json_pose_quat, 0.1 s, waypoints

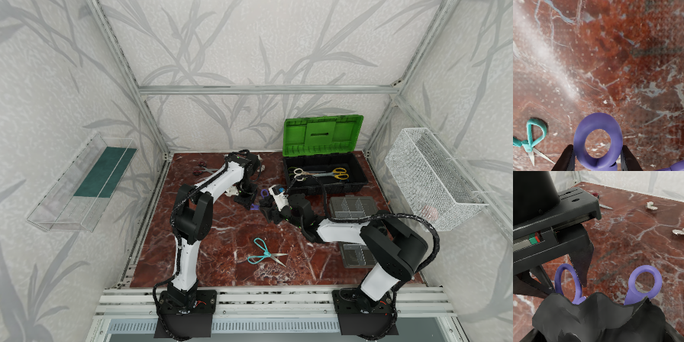R 331 15 124, 63 66 -40, 67 -73 -14, 77. L 345 90 92, -8 -15 -99, 91 -41 -1, 32. Camera -111 52 879, 63 1 -77, 0 -100 -1
{"right": {"position": [0.331, 0.015, 0.124], "rotation": [0.253, -0.793, -0.268, -0.486], "gripper": 0.077}, "left": {"position": [0.345, 0.090, 0.092], "rotation": [0.044, 0.836, 0.543, -0.074], "gripper": 0.032}}

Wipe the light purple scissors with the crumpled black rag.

{"right": {"position": [0.327, 0.018, 0.106], "rotation": [0.244, -0.798, -0.282, -0.473], "gripper": 0.036}, "left": {"position": [0.344, 0.090, 0.092], "rotation": [0.045, 0.834, 0.544, -0.076], "gripper": 0.000}}
